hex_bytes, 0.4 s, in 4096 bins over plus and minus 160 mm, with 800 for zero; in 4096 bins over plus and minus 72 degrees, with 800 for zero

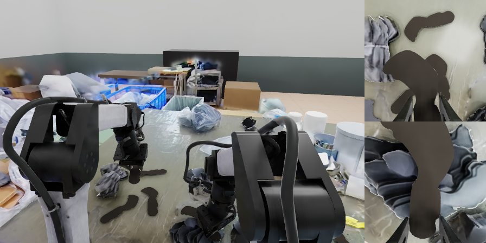R 86 512 451, -10 99 13, 82 0 58, 37. L -161 421 629, 4 93 37, 100 -3 -3, 33. Camera 560, 0 37 93, 100 0 0

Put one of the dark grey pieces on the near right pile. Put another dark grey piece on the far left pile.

7FD7FC80F80780080167B94BD309BD7D9811845C52
